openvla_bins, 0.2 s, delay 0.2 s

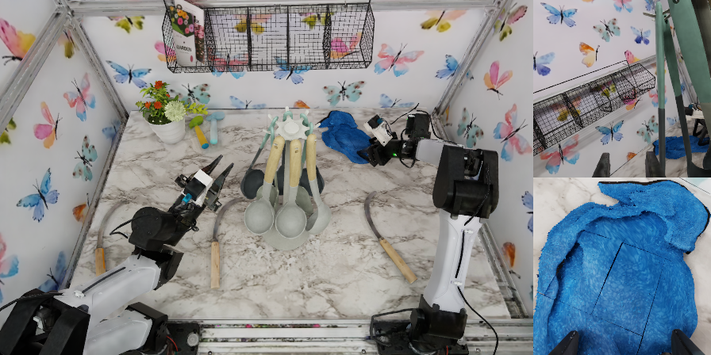R 332 -100 1053, -53 -11 84, 71 -60 37, 66. L -91 -30 665, 60 -79 12, 79 61 2, 22. Camera 835, -2 -56 -83

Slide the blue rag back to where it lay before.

129 125 123 127 129 128 187 128 128 128 128 128 128 63
